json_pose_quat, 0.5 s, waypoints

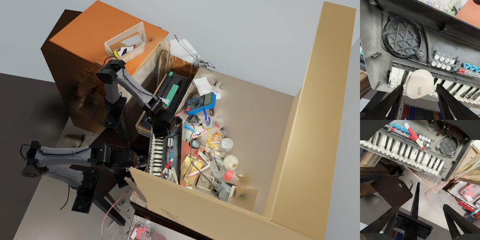R 213 -161 239, 21 12 -97, 50 -87 0, 92. L 293 115 143, 7 1 -100, 43 -90 2, 67. Camera 504 -511 1355, -9 51 -86, 99 17 0
{"right": {"position": [0.213, -0.161, 0.239], "rotation": [0.032, -0.959, -0.254, -0.118], "gripper": 0.092}, "left": {"position": [0.293, 0.115, 0.143], "rotation": [0.005, 0.975, 0.219, 0.034], "gripper": 0.067}}

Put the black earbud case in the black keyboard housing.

{"left": {"position": [0.292, 0.114, 0.131], "rotation": [-0.001, 0.975, 0.219, 0.033], "gripper": 0.068}}
